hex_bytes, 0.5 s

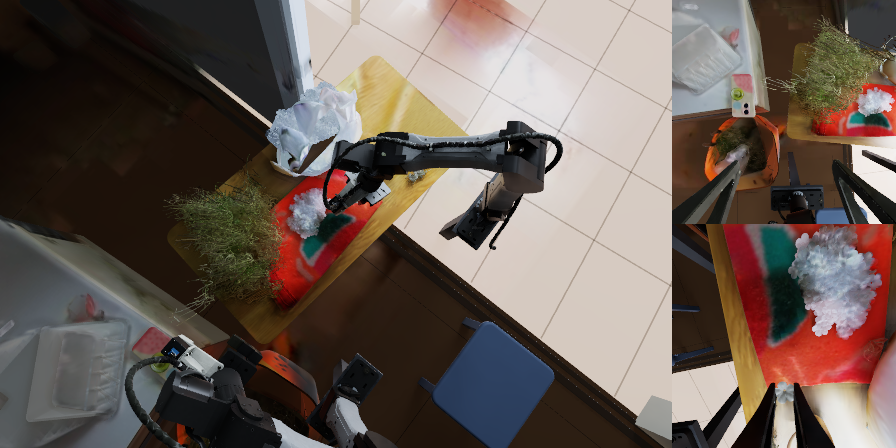R 56 1002 230, -20 95 -23, -62 5 78, 19. L -218 788 -126, -36 89 29, 64 1 77, 93. Camera 1089, 0 99 16, 100 0 0

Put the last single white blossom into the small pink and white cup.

34894C67D6F480CA78D02800800800800800800000
